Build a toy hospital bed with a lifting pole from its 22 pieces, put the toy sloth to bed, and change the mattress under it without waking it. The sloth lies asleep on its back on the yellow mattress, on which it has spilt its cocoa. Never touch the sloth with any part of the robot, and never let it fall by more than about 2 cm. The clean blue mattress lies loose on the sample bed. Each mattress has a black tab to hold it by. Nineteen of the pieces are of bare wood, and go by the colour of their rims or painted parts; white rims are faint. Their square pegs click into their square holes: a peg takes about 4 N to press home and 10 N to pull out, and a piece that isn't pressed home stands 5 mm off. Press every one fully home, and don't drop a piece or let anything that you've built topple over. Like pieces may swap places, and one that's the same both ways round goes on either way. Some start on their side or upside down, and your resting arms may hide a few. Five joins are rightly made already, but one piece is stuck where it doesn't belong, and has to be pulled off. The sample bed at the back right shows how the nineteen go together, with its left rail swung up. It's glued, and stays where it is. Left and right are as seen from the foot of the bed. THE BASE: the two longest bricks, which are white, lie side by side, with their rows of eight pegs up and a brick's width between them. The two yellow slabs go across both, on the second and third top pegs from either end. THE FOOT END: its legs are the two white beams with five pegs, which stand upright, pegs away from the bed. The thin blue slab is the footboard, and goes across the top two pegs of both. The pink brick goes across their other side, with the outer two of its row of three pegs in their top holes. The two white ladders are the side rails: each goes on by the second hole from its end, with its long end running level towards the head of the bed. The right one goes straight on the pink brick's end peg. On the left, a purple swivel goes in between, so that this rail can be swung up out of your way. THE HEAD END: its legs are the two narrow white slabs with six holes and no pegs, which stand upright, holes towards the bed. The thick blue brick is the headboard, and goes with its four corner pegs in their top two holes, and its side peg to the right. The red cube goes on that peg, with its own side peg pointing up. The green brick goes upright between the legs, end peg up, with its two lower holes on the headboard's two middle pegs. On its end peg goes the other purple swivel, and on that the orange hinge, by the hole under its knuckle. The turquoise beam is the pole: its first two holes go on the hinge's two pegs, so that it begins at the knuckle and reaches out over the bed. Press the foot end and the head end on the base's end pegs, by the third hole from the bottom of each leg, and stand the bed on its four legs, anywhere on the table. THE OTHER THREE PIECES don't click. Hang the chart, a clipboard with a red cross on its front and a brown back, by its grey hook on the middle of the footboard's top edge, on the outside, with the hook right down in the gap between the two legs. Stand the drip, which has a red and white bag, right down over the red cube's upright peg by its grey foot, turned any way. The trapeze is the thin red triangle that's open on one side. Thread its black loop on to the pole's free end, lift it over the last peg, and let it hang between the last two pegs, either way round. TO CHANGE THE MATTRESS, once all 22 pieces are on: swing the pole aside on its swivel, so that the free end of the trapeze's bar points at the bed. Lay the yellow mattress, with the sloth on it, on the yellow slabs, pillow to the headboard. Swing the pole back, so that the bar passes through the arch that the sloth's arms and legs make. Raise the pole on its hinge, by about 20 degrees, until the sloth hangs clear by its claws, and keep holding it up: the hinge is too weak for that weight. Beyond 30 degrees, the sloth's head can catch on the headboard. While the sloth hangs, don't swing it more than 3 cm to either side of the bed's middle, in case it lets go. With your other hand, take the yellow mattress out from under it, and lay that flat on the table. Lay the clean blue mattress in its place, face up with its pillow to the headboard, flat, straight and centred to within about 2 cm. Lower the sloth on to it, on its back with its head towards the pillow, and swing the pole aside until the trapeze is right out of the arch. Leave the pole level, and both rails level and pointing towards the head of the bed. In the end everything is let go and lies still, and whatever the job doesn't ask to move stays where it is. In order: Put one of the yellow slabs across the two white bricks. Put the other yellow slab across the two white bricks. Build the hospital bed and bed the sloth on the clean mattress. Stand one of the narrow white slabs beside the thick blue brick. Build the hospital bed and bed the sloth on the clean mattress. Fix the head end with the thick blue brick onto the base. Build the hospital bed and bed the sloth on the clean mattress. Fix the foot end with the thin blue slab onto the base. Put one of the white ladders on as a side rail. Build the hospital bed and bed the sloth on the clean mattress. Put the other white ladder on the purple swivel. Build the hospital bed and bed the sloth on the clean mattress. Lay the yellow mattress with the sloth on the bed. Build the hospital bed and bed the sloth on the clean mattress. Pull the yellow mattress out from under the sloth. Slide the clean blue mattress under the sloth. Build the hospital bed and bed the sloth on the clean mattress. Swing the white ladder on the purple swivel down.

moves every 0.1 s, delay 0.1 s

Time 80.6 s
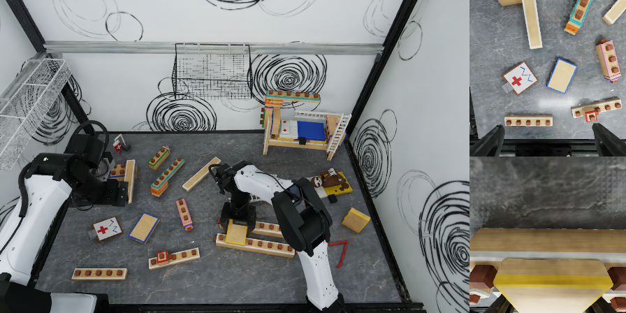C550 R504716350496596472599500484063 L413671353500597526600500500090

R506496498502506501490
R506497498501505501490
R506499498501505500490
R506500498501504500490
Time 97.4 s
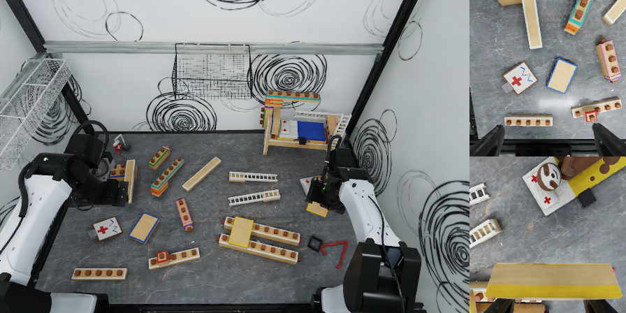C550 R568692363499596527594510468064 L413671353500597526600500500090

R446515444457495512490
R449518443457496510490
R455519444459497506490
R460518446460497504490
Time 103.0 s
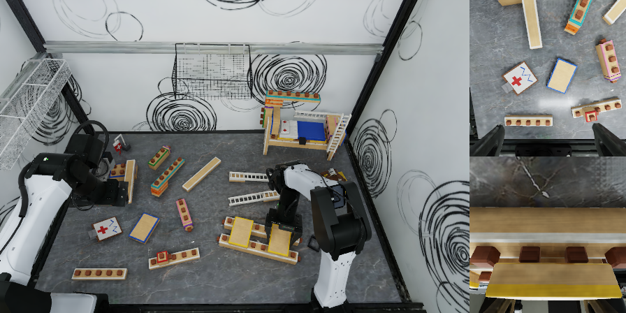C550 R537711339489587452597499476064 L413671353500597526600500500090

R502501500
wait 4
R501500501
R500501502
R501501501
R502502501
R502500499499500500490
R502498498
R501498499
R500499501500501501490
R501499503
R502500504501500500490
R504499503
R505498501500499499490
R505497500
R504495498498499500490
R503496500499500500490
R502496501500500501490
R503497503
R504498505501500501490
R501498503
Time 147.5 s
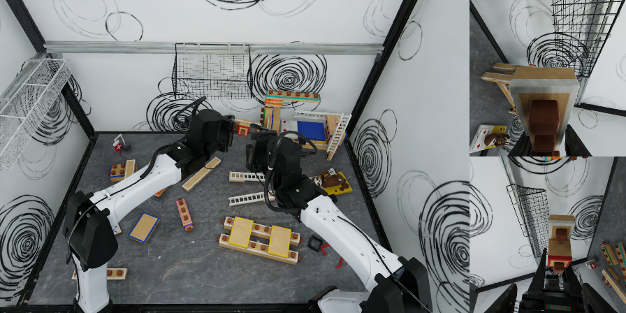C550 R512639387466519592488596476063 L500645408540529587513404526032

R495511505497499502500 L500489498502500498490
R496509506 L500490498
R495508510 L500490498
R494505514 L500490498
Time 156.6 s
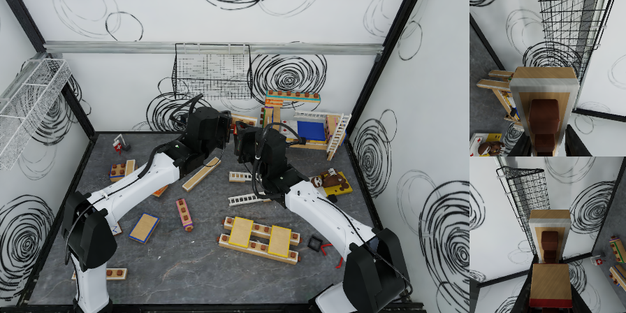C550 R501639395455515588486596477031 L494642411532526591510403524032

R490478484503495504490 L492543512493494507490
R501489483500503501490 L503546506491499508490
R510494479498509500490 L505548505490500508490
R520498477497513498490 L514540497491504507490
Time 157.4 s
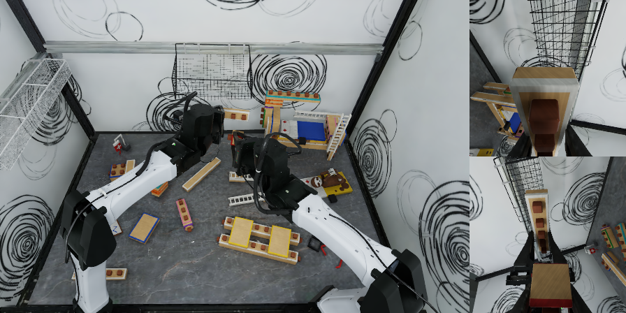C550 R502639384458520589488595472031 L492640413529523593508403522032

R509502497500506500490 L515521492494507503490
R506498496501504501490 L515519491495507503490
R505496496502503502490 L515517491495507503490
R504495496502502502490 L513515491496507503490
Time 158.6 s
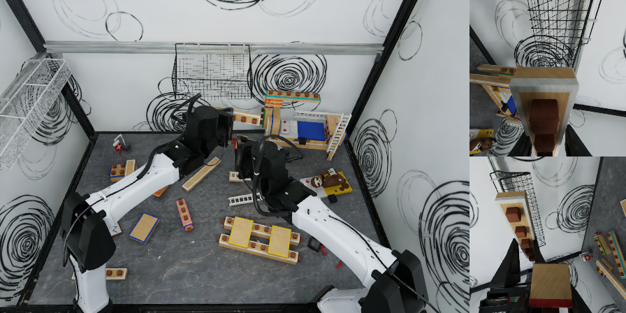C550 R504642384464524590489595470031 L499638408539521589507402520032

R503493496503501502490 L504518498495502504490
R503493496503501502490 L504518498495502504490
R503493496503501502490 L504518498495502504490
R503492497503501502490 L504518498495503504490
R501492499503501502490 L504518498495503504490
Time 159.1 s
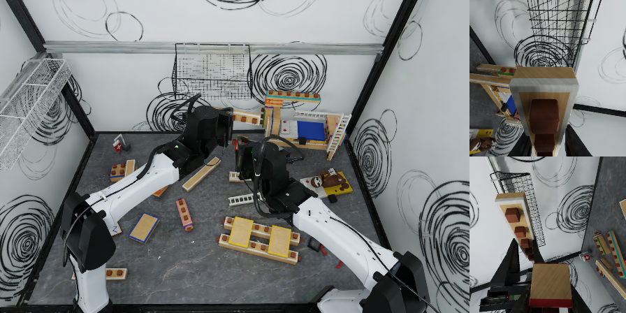C550 R504642383464524590488595470031 L499638408539521589507402520032

R501494500 L504518498495502505490
R500497501 L503518498495502505490
R500498500 L503518498495502505490
R500498500 L504518498495502505490
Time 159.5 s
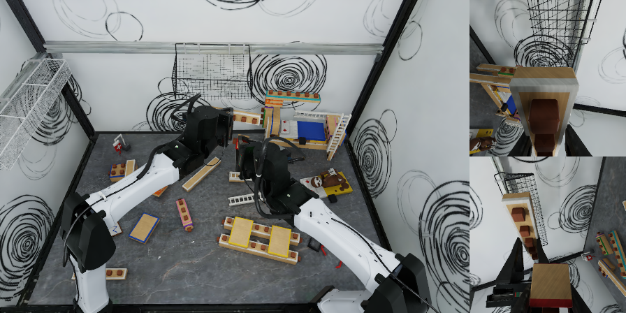C550 R505641383464522591488595472031 L499638408540521589507402520032

R500498500 L504518498495502505490
R500497500 L504518498495502505490
R500496500 L504518498495502505490
R499496500 L504519498495502505490
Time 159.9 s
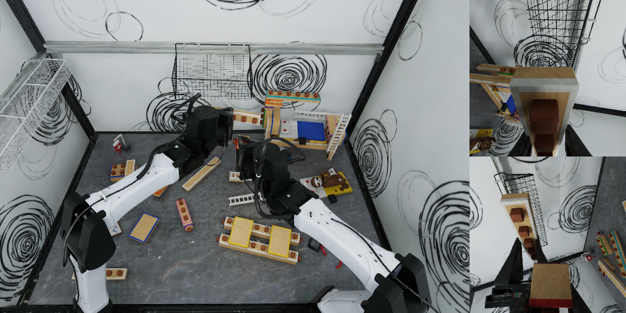C550 R505641383464522591488595472031 L499638408540521589507402520032

R499497500 L503518498496502504490
R500498500 L503516499496502504490
R500499501 L502515500497502503490
L502515500497501503490
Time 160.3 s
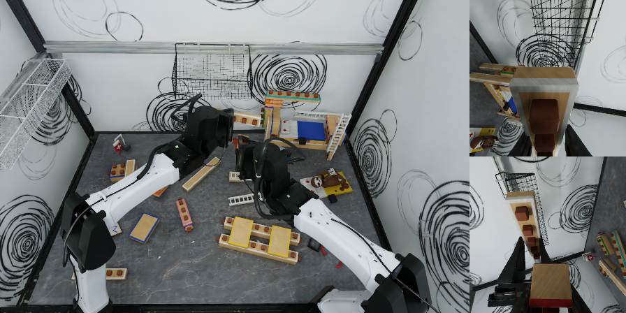C550 R504640382464522591487595472031 L499639408540523589508403521032

L502514500497501503490
L501514500497501503490
L502514500497501503490
L502514500497501503490
L501514500497501503490
L501514500497501503490
L501514500497501503490
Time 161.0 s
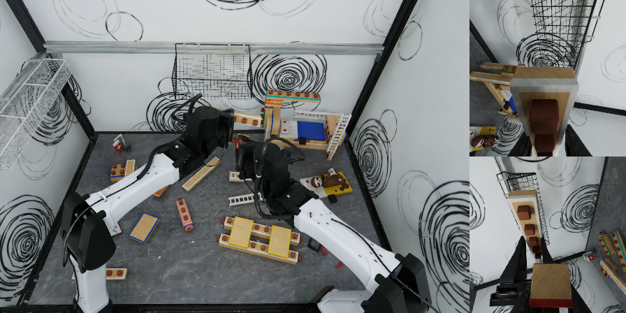C550 R504640383464521591487595473031 L500639407540523589508403522032

R502501496499501499490 L503516505497501504490
R503501492 L504518509497502504490
R505502485498501497490 L504521514497502507490
R506503480497500494490 L506527518498502510490
R510504485496499487490 L506539514497504518490
R514507491496498481490 L504549508496505525490
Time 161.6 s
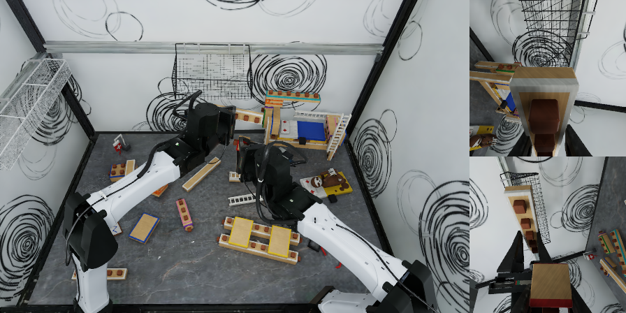C550 R505638379464521591487596473031 L501637408542522588510402520032

R519508497495498474490 L503553501496507530490
R523503499496497472490 L503551496496509532490
R527496499496496471490 L504553491497511535490
R528497498495494470490 L503556487497513538490
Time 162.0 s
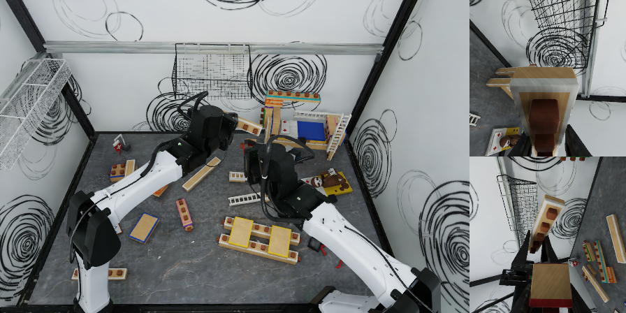C550 R511639378469530590506595470031 L501644408542532585532407519032

R526496495495493472490 L504559481497516541490
R524497494495493474490 L503562477496518543490
R519498494495494479490 L500563474496520544490
R516496494496495483490 L497561472496521544490
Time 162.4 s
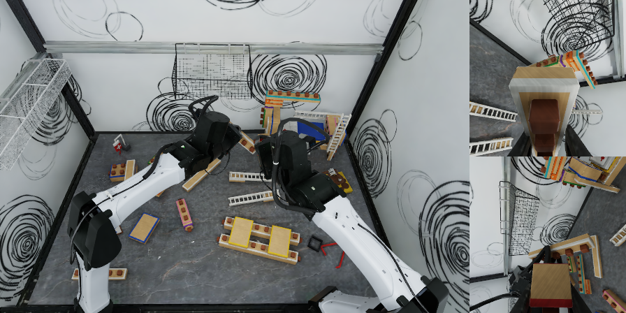C550 R519636378476538589528591469031 L502653402541545580563423511032

R509497496497496490490 L494558470496523543490
R504498497498497494490 L492554468496524542490
R500500498498497497490 L490550466497525540490
R499498498499498498490 L488546465497525539490
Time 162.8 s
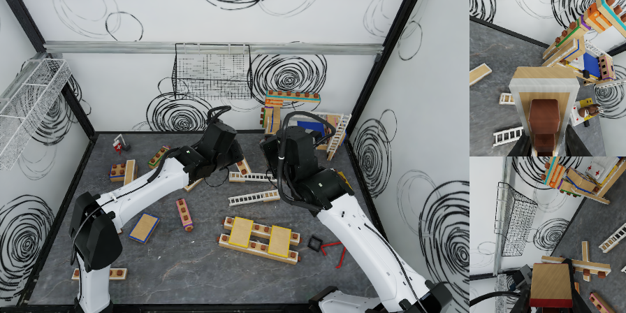C550 R523635378478541588536588468031 L502665394537560570587451496032

R499498498 L486543464497527538490
R499498498 L485540464497527537490
R501498499 L482540464497528536490
R501498499 L481541463496529536490
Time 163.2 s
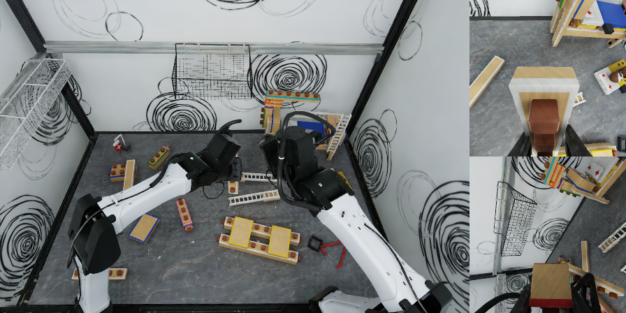C550 R523635378478541588536587468031 L501675385532572561594481473032

R501498499 L479540463495530535490
R500498499 L478540463495531534490
R500498499 L476539462494532533490
R500498499 L475539461494532533490
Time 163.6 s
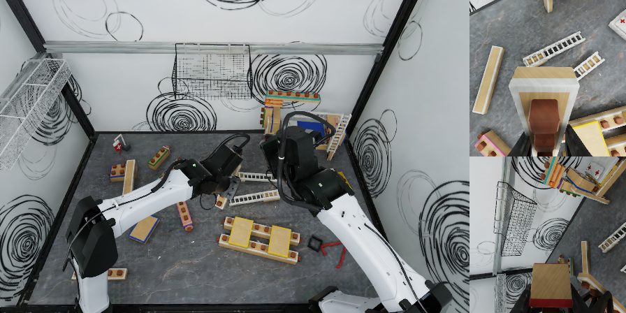C550 R523635378478541588536587468031 L497683375525582551585507448032

R501498499 L475537461493533532490
R501498499 L473537460492533531490
R501498499 L471536460492534530490
R500498499 L469536460491534530490
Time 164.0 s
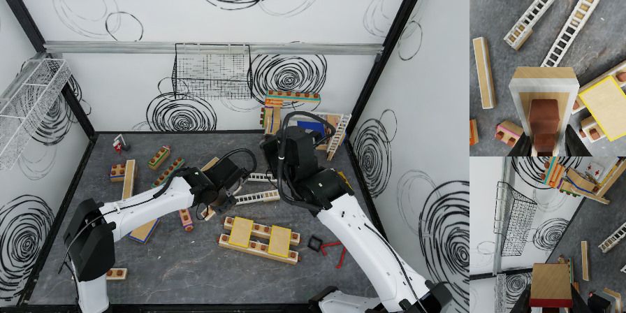C550 R523635378478541588536587468031 L492692365516590541561524424032

R501498499 L468534459490534529490
R500498499 L467533459489535528490
R501498499 L465532459488535528490
R500498499 L463531459487535528490
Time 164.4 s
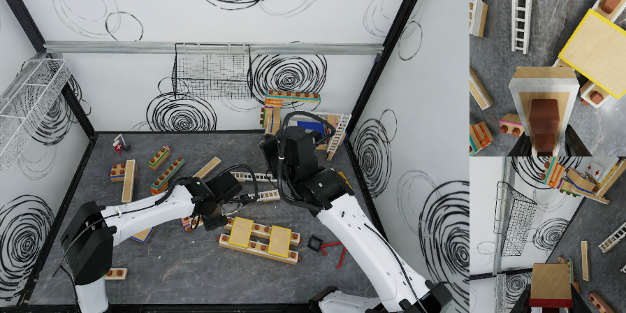C550 R523635378478541588536587468031 L486699355506595532527529408032

R501498499 L462529459486535527490
R500498499 L461529459486535526490
R500498499 L461527460485533524490
R500498499 L461525462485530523490
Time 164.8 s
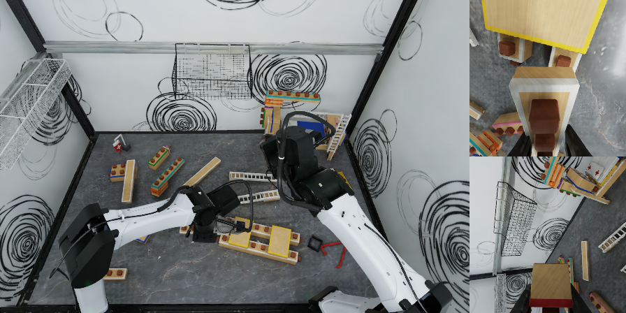C550 R523635378478541588536587468031 L479706346496597523490522403032

R501498499 L464524466486526520490
R501498499 L466523469487522518490
R500498499 L471525475489515515490
R500498499 L475526480491509512490
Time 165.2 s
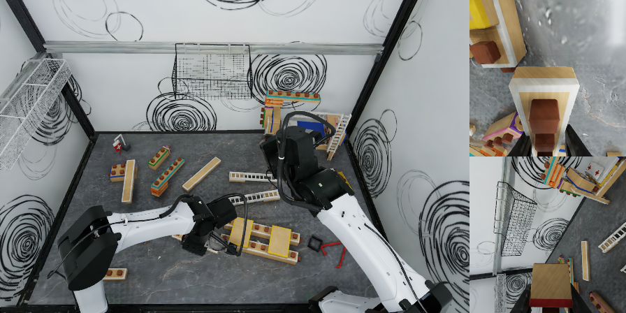C550 R523635378478541588536587468031 L473712339487598517464511407032

R500498499 L480521485493505509490
R501498499 L483517488494503508490
R500498499 L485513489495502508490
R501498499 L484512489494501508490
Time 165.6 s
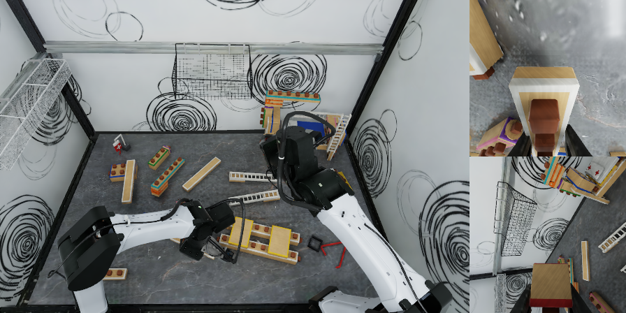C550 R523635378478541588536587468031 L472715338486598516459509409032

R500498499 L483512488494501508490
R501498499 L482512488494501509490
R500498499 L482512488494501509490
R501498499 L482512487494501509490
R500498499 L482512487494501509490
R500498499 L482512488494500509490
R500498499 L482512488494500509490
R501498499 L482512488494500509490
R501498499 L482512488494500509490
R500498499 L482512488494500509490
R499497499 L483511488494501508490
R499497499 L486510490495501507490
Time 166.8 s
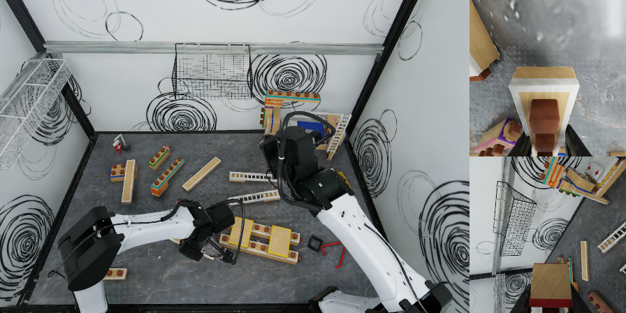C550 R523635378478542588537587468031 L471716337484598515459507409032

R499498499 L491507494496500505490
L495504496498500503490
L496503497498500503490
L496503497498500502490
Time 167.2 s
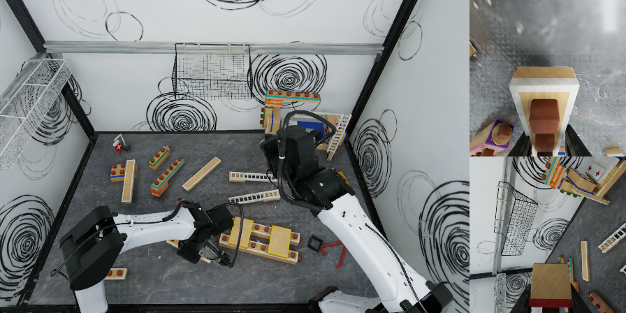C550 R523634377478542588537587468031 L469717335481597513459504409032

L496503497498500502490
L496503497
L496503497
L496503497
L496503497
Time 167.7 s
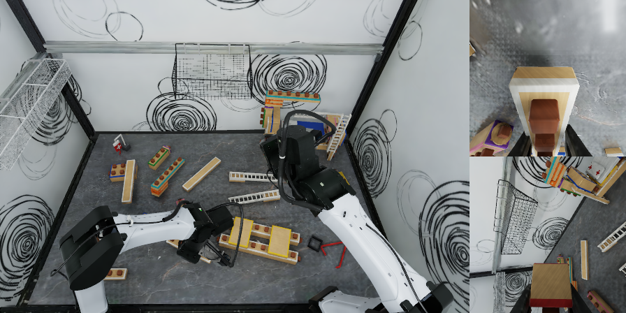C550 R523634377477542588538587468031 L469717335481597513459504409032

L497503497
L498507498
L499511499
L500513500
L501511500
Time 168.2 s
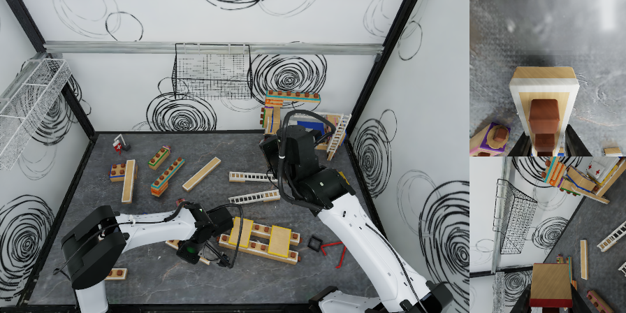C550 R522634377477542588538587468031 L468718335479597512458502409032

L502509501
L502509501500500500490
L502508501
L502509501
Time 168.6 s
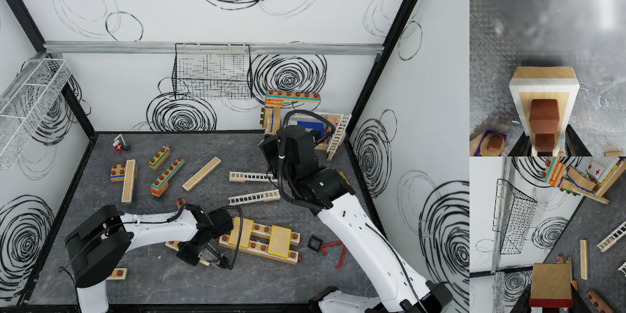C550 R522634377477542588538587468031 L467721335478597511458501409032

L501508501
L501506501
L502504501
L502503501
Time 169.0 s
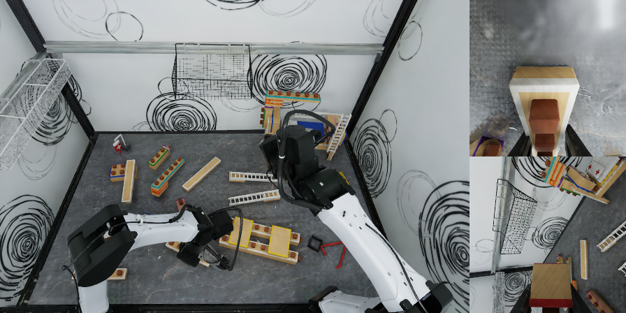C550 R522634377477542588538587468031 L467722334478597511458500409032

L502503501
L502503501
L502503501
L501503501
L501502501
L501502501
L501502501
L501502501
L501502501
L501502500
L501502500
L501502500
L501502500
L501502500
L501502500
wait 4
L501502500500500500531
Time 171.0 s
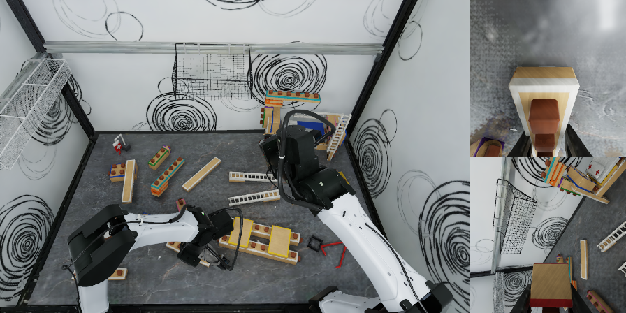C550 R522634377477542588538587468031 L467723335478597511458501409032

L501502500500500500531
L501501500500500500527
L499499498
L498499498
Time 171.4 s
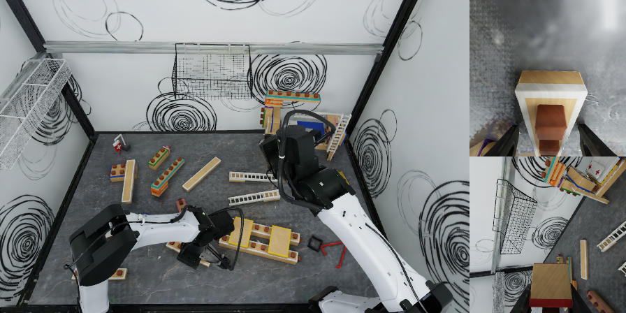C550 R522634377477542588538587468031 L468723335478597512458502409061

L498499498
L498499498
L498499498
L498499498
L498499498
L498499498
L498499497
L498499498
L498499498
L498499498
L497494496498500502500
L496489494497499503500
L496481493497499503500
L498473493497499502500
L505467499499496499500
L510463503500494496500
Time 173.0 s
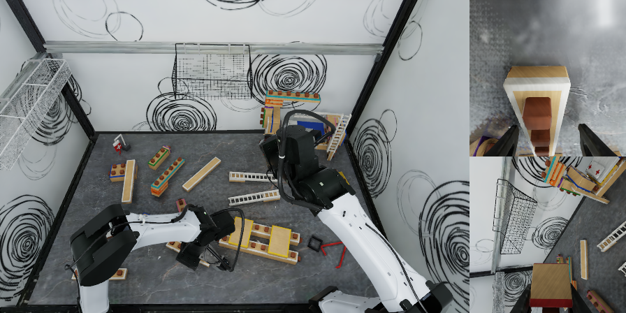C550 R522634377477542588538587468031 L468721334475596510458498409061

L516467515502487490500
L520473524503482486500
L521479534504476484500
L521483543504473483500
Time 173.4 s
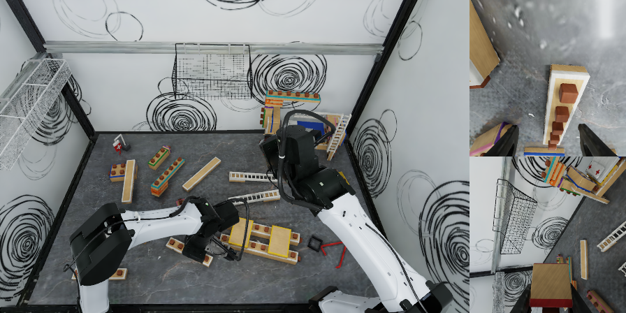C550 R522634377477542588538587468031 L473715338483598510467503406061

L522488551504470481500
L522489556504469480500
L520487563505468478491
L520484568505467477491
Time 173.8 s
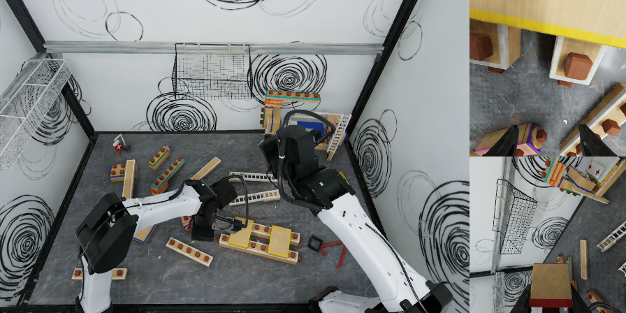C550 R522634377477542588538587468031 L478715353495599510496510401060

L515482571506467476494
L512482573506468476500
L505481574506469476500
L503480575506470476500
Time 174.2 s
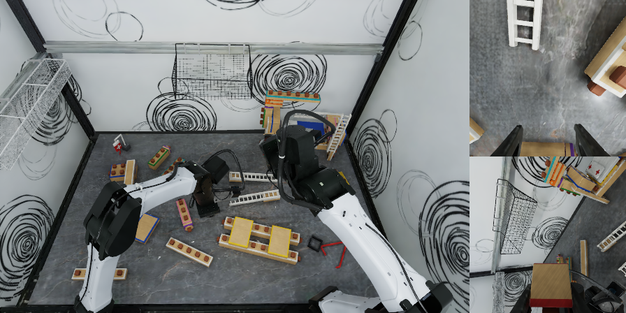C550 R522634377477542588538587468031 L481714374510598515530512405053

L497478576507471476500
L494477575507472477500
L489477570507474479500
L487478567508477480500
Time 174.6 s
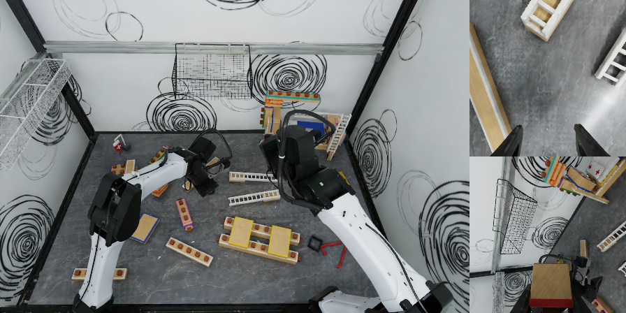C550 R522634377477542588538587468031 L478713395522594524558507419053

L486480558507481483500
L487482552507484485500
L493488539506489489500
L499495528506493492500
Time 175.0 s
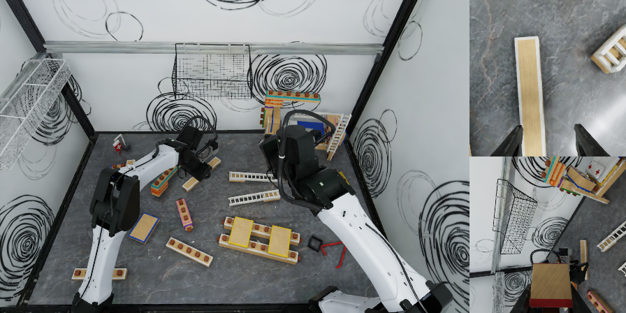C550 R522634377477542588538587468031 L472713411528590533573502432053

L503493518505496494500
L503489515505498495500
L503485512505498496500
L503483511505499496500
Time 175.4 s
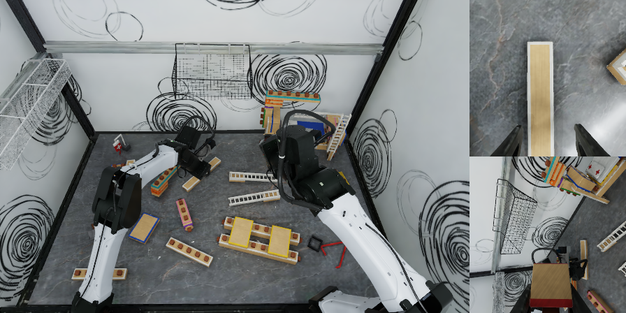C550 R522634377477542588538587468031 L472716414530589534576500434053

L502484511505499496500
L501484511504498497500
L501484510504498497500
L501484510504499497500
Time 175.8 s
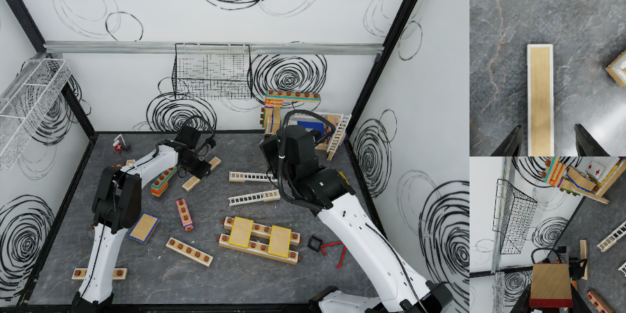C550 R522634377477542588538587468031 L472715414530589535576500435053

L501484510504499497500
L501484510504499497500
L501484510504499497500
L501484510504499497500
L501484510504499497500
L501486508504499497500
L500490506503499498500
L499493504
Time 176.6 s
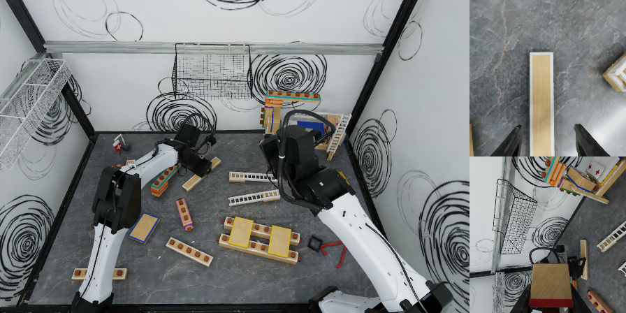C550 R522634377477542588538587468031 L473713415532588537576500435053

L498493504
L498493503
L498493503
L498493503
L498494503
L498493503
L498494503
L498494503
L499494503
L499494503
L499494503
L499494502
L499494503
L499494502
L499494502
L499494502
L499494502
L499494502
L499494502
L499494502
L499494502
L499494502
L499494502
L500495501
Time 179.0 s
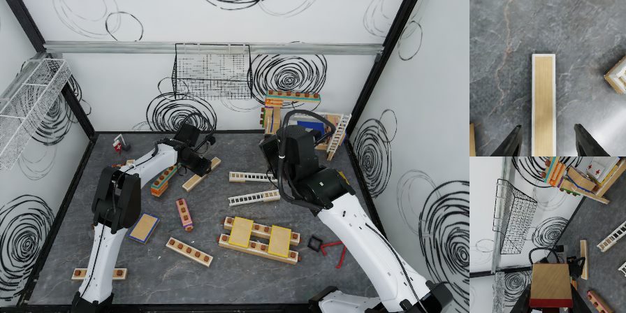C550 R522634377477542588538587468031 L473713416532587537576500435053

L500495501
L500495501
L500495500
L500495500
L501495500
L500495500
L500495500
L500495500
L500495500
L500495500
L500495500
L500495500
L501495500
L500495500
L502501503
L504507506502499499500
L505510507
L504514507
L504521504
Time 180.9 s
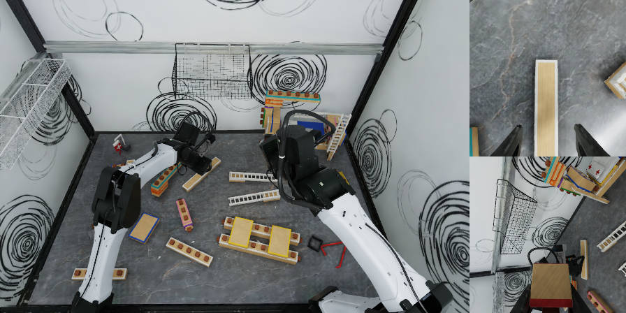C550 R522634377477542588538587468031 L473712418533585540577501436053

L504527503
L504531502497500501500
L503533500496500502500
L503533499495500502500
